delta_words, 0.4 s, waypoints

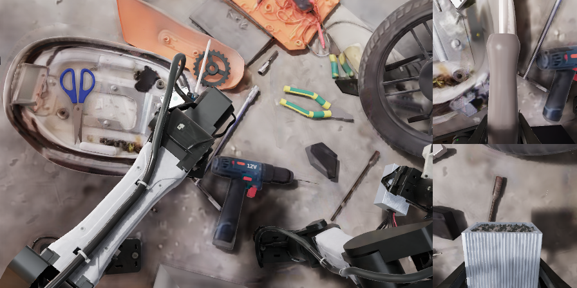R 591 767 100, 5 97 23, 91 5 -42, 65. L 86 738 136, 11 99 6, 97 -9 -23, 29. Camera 884, 21 95 22, 98 -21 0

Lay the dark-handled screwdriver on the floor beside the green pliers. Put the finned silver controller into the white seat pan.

R left 21 up 15 away 21 ccw 22 tipleft 1 close 41 L right 47 down 20 away 32 tipaway 1 cw 23 tipright 2 close 29
